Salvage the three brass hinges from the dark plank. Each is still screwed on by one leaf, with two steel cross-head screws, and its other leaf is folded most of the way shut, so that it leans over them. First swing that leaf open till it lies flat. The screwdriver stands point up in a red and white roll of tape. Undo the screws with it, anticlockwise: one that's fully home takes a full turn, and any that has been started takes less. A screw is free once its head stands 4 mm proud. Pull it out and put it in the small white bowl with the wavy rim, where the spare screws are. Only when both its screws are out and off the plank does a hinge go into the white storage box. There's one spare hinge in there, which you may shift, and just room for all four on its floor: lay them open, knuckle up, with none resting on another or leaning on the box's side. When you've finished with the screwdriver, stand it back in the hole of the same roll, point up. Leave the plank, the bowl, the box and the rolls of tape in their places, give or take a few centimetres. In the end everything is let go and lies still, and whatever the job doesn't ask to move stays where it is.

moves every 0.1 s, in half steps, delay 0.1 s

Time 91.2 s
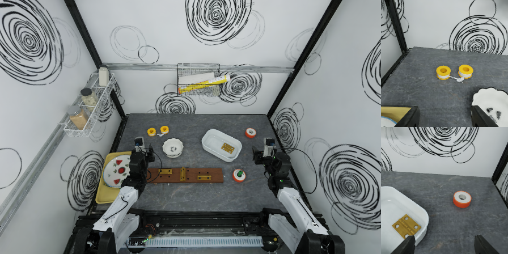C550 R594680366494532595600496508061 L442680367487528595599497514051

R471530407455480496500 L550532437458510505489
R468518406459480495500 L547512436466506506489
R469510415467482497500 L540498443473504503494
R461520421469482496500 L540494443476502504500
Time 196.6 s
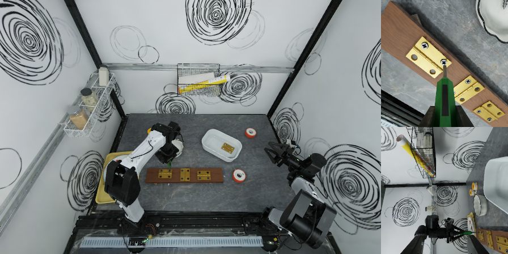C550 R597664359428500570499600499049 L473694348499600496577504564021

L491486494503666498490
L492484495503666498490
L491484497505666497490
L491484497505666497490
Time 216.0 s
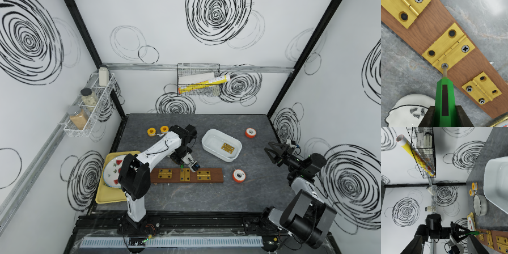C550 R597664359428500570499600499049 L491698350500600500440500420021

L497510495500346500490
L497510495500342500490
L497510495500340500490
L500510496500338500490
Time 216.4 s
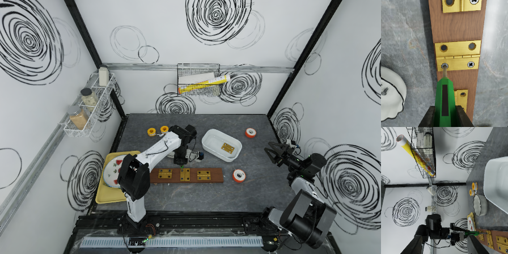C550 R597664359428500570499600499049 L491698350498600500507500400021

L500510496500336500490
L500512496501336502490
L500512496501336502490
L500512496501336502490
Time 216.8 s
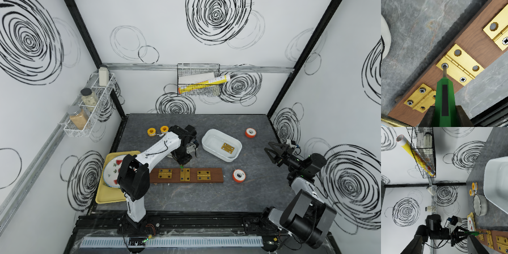C550 R597664359428500570499600499049 L490698350498600498575500434021

L500512496501338502490
L501512497501338502490
L501512497501338502490
L501512497501338502490
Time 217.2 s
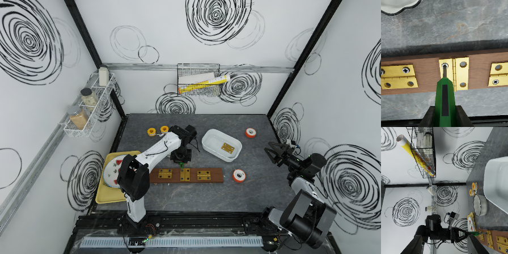C550 R597664359428500570499600499049 L490698349499600497600502505021

L502512499501338502490
L503512501501338502490
L501514502501336502490
L501514502499336503490
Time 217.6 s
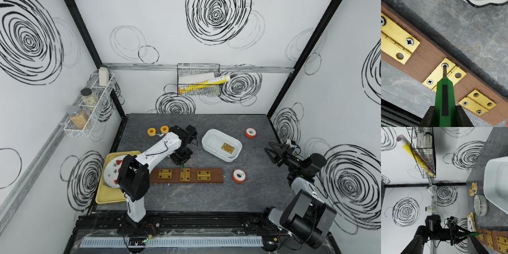C550 R597664359428500570499600499049 L490698348500600497568502573021

L501514502499382503490
L500514500499426503490
L500514500500462504490
L500514500500480504490
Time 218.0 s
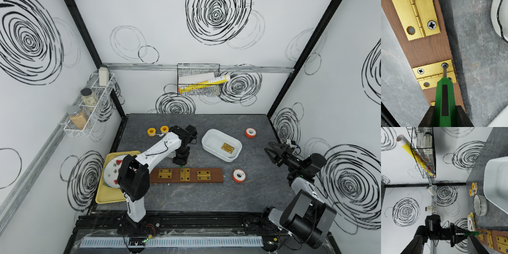C550 R597664359428500570499600499049 L490698348502600497520502598021

L500514500500490504490
L500514500500496504490
L500514500
L500514500
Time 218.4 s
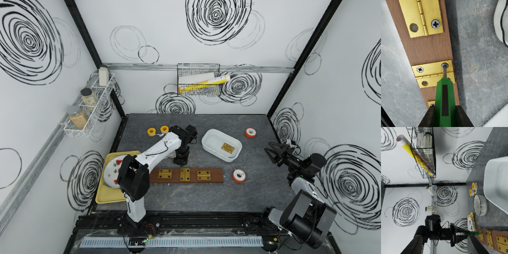C550 R597664359428500570499600499049 L491698348502600497514502599021

L500486500
L500458500
L500460500
L497464495
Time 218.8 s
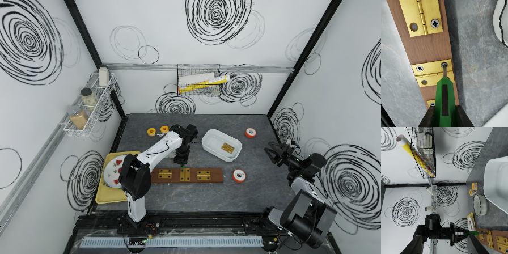C550 R597664359428500570499600499049 L491696349501600496513503599021

L492478491501546502490
L491486489502592503490
L493486493503630501490
L493486493503652501490
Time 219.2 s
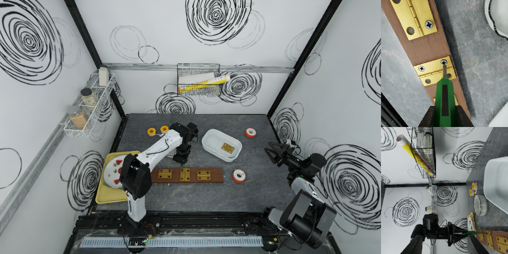C550 R597664359428500570499600499049 L491694349500600496535504594021

L492486491503662501490
L492486491503668501490
L490486492504670500490
L490486492504670500490
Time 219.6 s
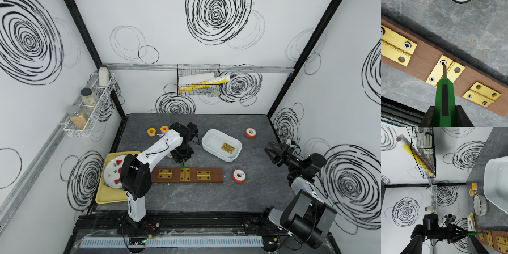C550 R597664359428500570499600499049 L491694349499600496589503545021

L490486495504670500490
L490484495506670498490
L489484498505672497490
L489484498505672497490
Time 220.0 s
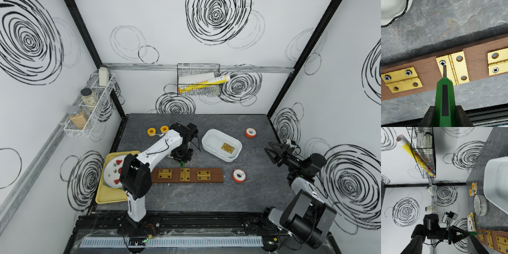C550 R597664359428500570499600499049 L491695349498600496594501467021

L490482499505672497490
L491482501505670497490
L492482503505670497490
L493482504507670496490
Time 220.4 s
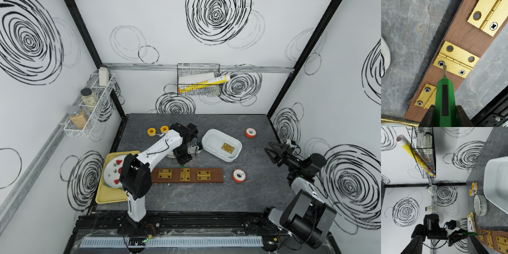C550 R597664359428500570499600499049 L491695349497600497540498408021

L492488503510624494490
L491492501513576491490
L491494501513538491490
L496482505515520490490
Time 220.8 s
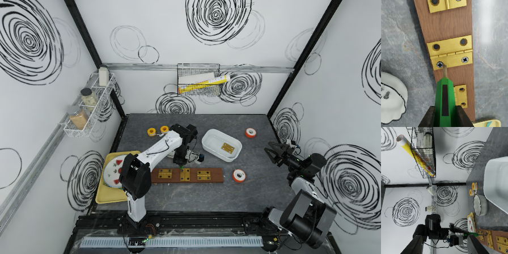C550 R597664359428500570499600499049 L490697348497600497485497401021

L499478510513510491490
L501478509512506492490
L500478507512504492490
L500478507512502492490
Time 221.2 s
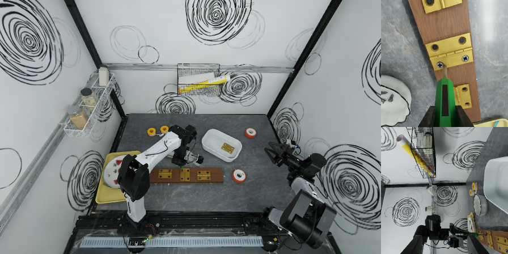C550 R597664359428500570499600499049 L490697348498600499479498402021

L500478507512502492490
L500478507512502492490
L500478507512502492490
L500478507512500492490
L499478506512500492490
L500478507512500492490
L500478507512500492490
L500478507512500492490
L500478507512500492490
L500478507512500492490
L500478507512500492490
L500478507512500492490
L500478507510500494490
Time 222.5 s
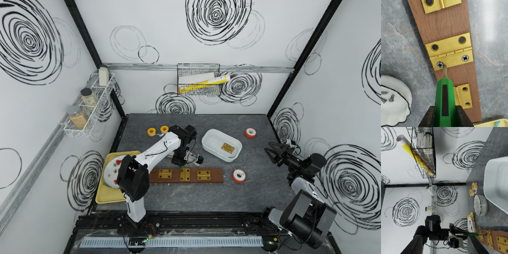C550 R597664359428500570499600499049 L490697348499600500478500402021

L499484506507500496490
L498494501
hold
hold
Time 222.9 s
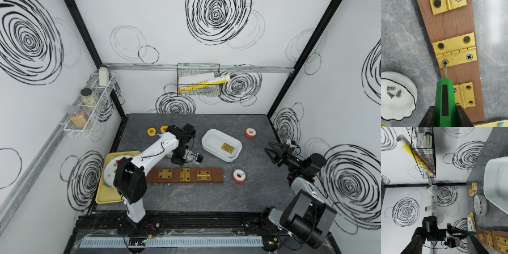C550 R597664359428500570499600499049 L490694349501600504479504402021

hold
L502506499497486502490
L502510499497470502490
L502510499497472502490
L502510499497480502490
L502510499497490502490
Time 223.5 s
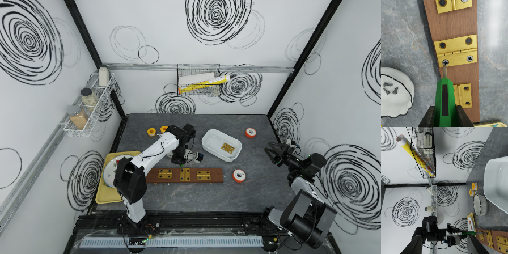C550 R597664359428500570499600499049 L490694349501600504487504401021

L502510499497494502490
L503510498497496502490
L502510499497496502490
L502510499
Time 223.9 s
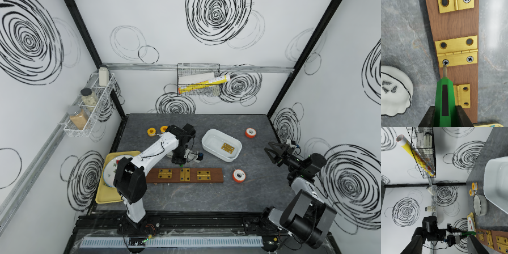C550 R597664359428500570499600499049 L490694349501600504489504401021

L502510499
L503510498
L503510498
L502510499
L502510499
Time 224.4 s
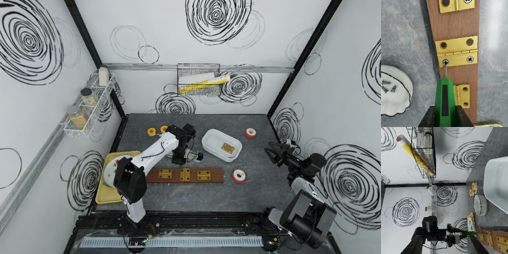C550 R597664359428500570499600499049 L490694349501600504490504401021

L503510498
L502510499
L502510499
L502510499
L502510499
L502510499
L502510499
L502510499
L502506499
hold
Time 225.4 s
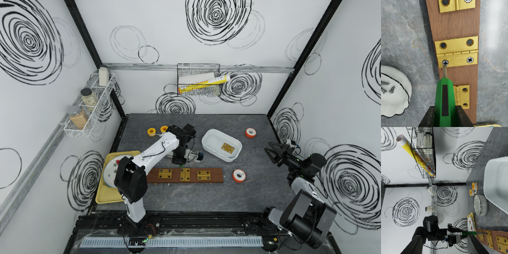C550 R597664359428500570499600499049 L490695349500600503491503400021

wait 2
L503504498
L503506498498500501490
L503506498
L502504499
hold
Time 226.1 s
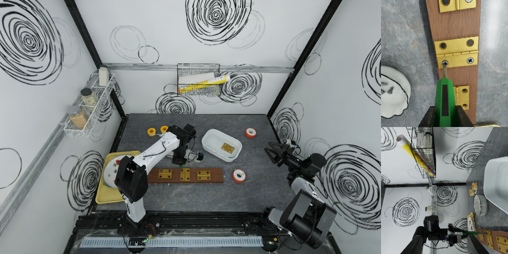C550 R597664359428500570499600499049 L490696349500600503492503400021

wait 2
L502502496
L502504496498502501490
L502506496
L503506498
L502508496497502502490
L503508498
L503512498495502503490
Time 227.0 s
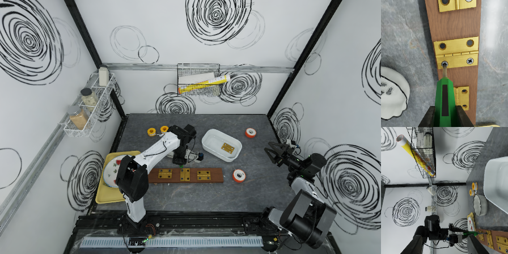C550 R597664359428500570499600499049 L490697349499600502492502400021

L501516497493502504490
L501512497495500503490
L501510497
L501510497
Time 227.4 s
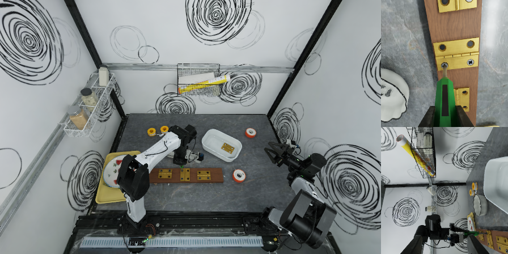C550 R597664359428500570499600499049 L491698350498600501492501400021

L500510496
L500510496
L500510496
L500510496
L501510497
L501510497
L499510498498500501490
L497510502
L496510500500456500490
L497510499500412500490
L499510498500376500490
L496510498500356500490
L498510497500346500490
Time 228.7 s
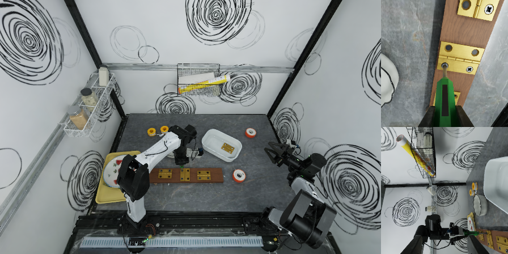C550 R597664359428500570499600499049 L490698350498600500530501404021

L497510495498342501490
L497510495498340501490
L500510496498338501490
L500510496498338501490
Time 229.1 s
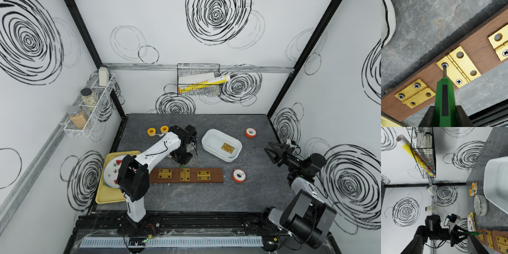C550 R597664359428500570499600499049 L490697349498600499587501450021

L501512497498338501490
L501512497498338501490
L502512499498338501490
L500512500498338501490
